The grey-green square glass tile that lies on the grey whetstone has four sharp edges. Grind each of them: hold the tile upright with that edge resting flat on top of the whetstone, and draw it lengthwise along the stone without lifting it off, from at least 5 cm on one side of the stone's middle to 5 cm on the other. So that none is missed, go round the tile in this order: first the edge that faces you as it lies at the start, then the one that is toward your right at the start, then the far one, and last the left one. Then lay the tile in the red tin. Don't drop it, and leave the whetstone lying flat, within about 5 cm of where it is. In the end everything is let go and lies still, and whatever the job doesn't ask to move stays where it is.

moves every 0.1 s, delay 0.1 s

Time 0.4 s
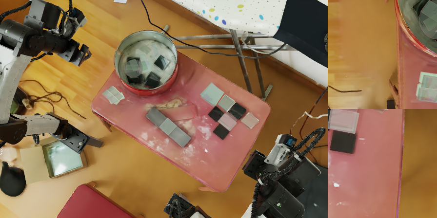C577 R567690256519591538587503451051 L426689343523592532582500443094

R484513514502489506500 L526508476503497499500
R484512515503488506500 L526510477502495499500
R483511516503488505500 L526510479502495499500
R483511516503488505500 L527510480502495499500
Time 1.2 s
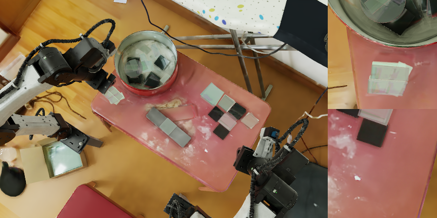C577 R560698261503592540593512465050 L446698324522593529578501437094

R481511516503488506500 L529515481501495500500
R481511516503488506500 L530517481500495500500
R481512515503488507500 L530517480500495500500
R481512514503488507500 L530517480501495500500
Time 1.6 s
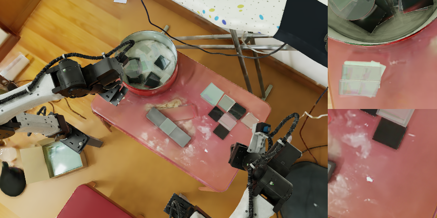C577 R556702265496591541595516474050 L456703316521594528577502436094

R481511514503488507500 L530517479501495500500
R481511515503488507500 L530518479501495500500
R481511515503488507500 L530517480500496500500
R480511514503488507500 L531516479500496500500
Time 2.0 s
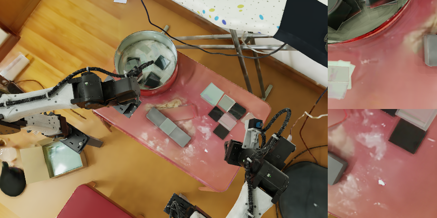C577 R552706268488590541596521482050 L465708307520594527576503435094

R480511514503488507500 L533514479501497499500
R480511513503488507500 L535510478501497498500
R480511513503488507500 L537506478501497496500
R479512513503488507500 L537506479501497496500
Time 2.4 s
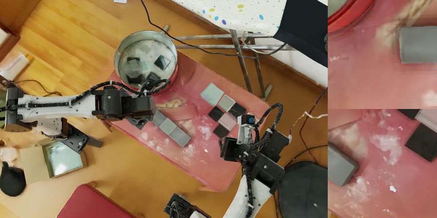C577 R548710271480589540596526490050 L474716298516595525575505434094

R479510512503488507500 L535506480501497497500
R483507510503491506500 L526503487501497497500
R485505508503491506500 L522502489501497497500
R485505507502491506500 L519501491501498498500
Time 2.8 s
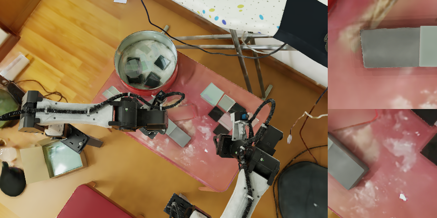C577 R544713274474588539596529498050 L483720292517596524575504434094

R485505507502491507500 L520501489
R485505506501491507500 L519502490
R486504505502492506500 L515501492
R486503504502492506500 L513499495501499498500
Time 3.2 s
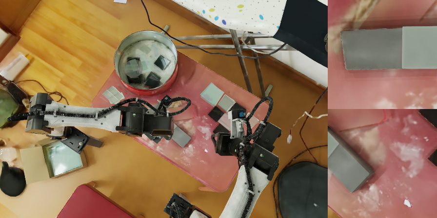C577 R542715275469587538595532503050 L488722288517596523574503433094

R487502503502491506500 L512498496
R487502503501491507500 L512499495501499499500
R487502502501491507500 L512499494
R487500502501491507500 L512500494501500500500
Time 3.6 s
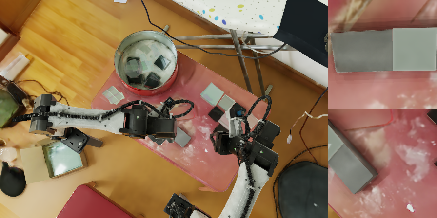C577 R541717276466586537594534508050 L490723287517596523574503433094

R489497501502493506500 L508499496
R490496501501494505500 L505498498
R490495500501496505500 L503498499
R491495500501496505500 L502498499
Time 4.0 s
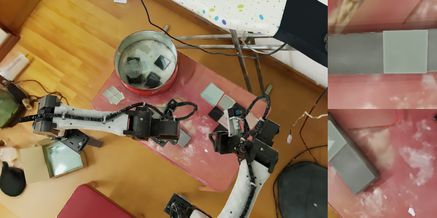C577 R541718277463585537593535512050 L492723286517596523574503432094

R491495500500497505500 L502498499
R492495499500497504500 L502498499
R494496499500498503500 L501498499
R495497498
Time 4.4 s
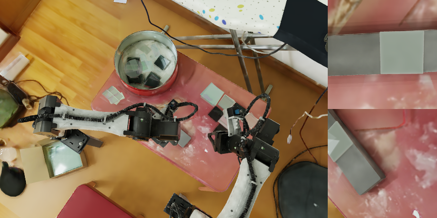C577 R539717277459584537591538514050 L493723285518596523574502432094

R497498499
L499500502
L498500502
L498500501
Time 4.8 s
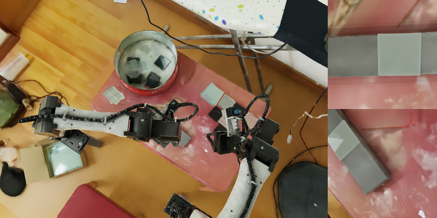C577 R538716277458583536591540515050 L494722285519595524574502433094

L498500501
L498500501
hold
hold
hold
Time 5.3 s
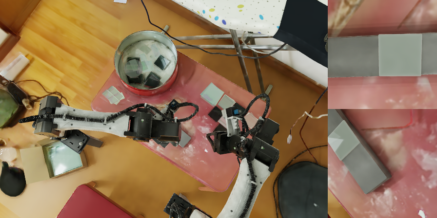C577 R538716277458583536591540515050 L493722285518595524574502433094

hold
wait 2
L504510499
L509520499
L515532499
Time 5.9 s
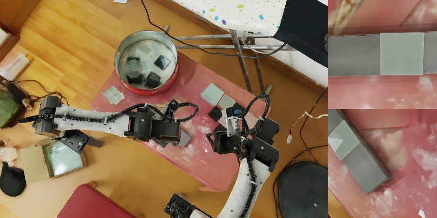C577 R538716277458583536591540515050 L493723285517596524574503433094

L519542498
L516534498
L514532499499500497500
L513529500499499496500
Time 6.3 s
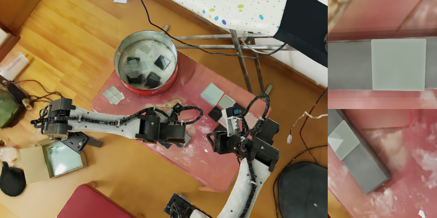C577 R538716277458583536591540515050 L496733285514596524574506433094

L511530500499500496500
L509532500
L506528500
L506523500499500497500
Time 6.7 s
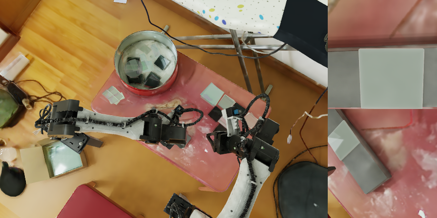C577 R538716277458583536591540515050 L498740285515596524574506433094

L506520500499500497500
L505519500
L504518500
L502518500
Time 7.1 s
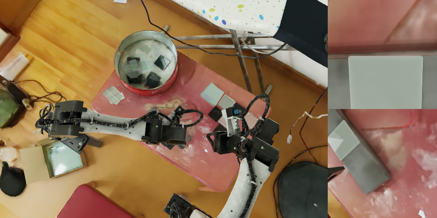C577 R538716277458583536591540515050 L499744285516596524574505433094

L502517500
L502517501
L502517501
L501517501
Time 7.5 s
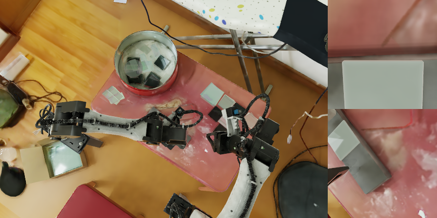C577 R538716277458583536591540515050 L499746285516596524574504433094

L500515501
L500512501
L501510501
L500510501
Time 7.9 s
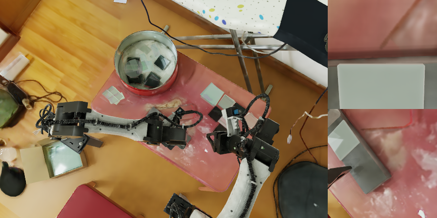C577 R538716277458583536591539515050 L500748285517596524574504433094

L500508501
L501505501
L501503500
L501503500
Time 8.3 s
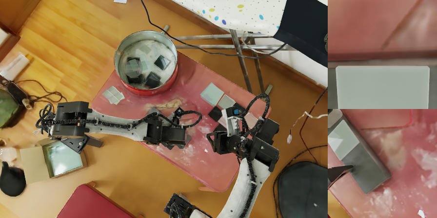C577 R538716277458583536591539515050 L499750285517596524574504433094

L501503500499500498486
L501503500498500497486
L499503501498500498460
L497502503500500500460
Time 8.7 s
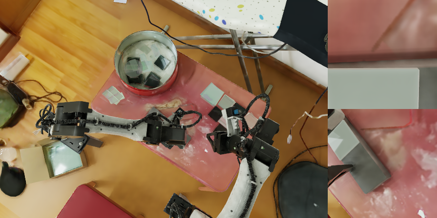C577 R538716277458583536591539515050 L500750285519595523574501433073

L497502502499500500471
L498502500499500500486
L498502500499500500486
L498502500499501500486
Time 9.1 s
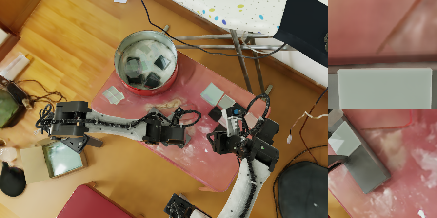C577 R538716277458583536591539515050 L500750285520595523575501433051

L498502500
L498502500
L498502500
L498502500
L498502500
L497502500
L498502500
L498502500
R498500501500498501500 L497493500
R496499502500496502500 L497484500
R492499504500494504500 L496474502501501499490
R489498506500492505500 L496464503503502497490
R482500507499491507500 L495457505508504491490
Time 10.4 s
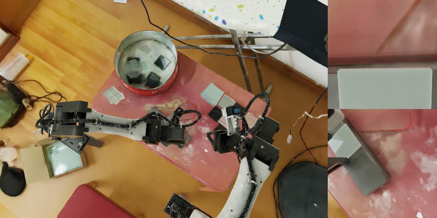C577 R538715278458583536591539517050 L500750285520595523574501433051

R477499507499490508500 L494451506514506485490
R472498509499490508500 L493454508518507481490
R470498510500490509500 L498460507520508478490
R469499511499491509500 L504467506521508477490
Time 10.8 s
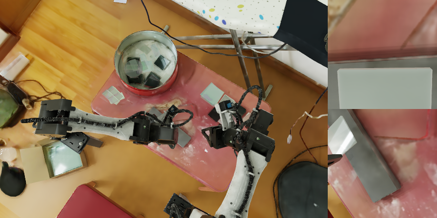C577 R532715281452582533588541525049 L495742287528591532572502431051

R468500512499492509500 L507469507521508475490
R468502513499493509500 L509468508521508474490
R468504514499493509500 L511466507521508472490
R469506516500494509500 L514465505521508471490
